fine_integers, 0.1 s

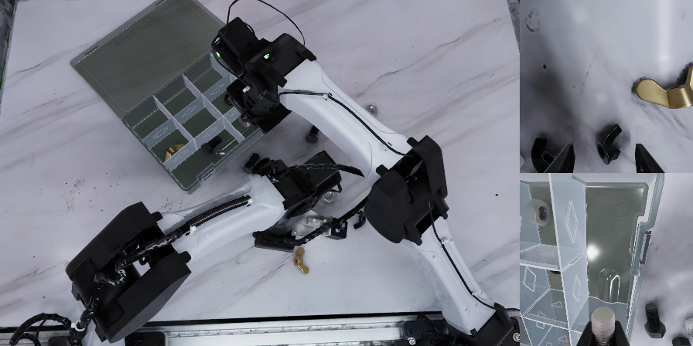R 412 39 87, 18 15 -97, -73 -65 -23, 15. L 205 3 26, 0 -1 -100, -98 19 0, 51. Camera 12 40 901, 33 -1 -94, -4 -100 0
41184,3934,8652,-26719,11984,-1545,1488,20469,299,2602,19946,-24191,119,5116

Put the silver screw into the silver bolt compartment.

42731,4304,8396,-26237,12182,-1809,0,20228,760,1717,20195,-24073,-28,5184
